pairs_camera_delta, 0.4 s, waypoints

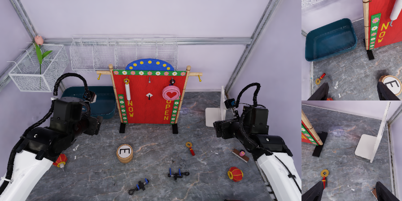R 316 99 687, -5 -11 99, 98 -17 3, 74. L -237 63 627, 1 -17 99, 95 30 4, 72. Camera 817, 2 -67 -75

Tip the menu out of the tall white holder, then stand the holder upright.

R: position x=+40 y=-11 z=+41 rotation rx=+28.3 ry=+10.2 rz=+2.1 grip=-18 | L: position x=+86 y=-68 z=-8 rotation rx=+34.7 ry=+5.3 rz=-11.9 grip=-23
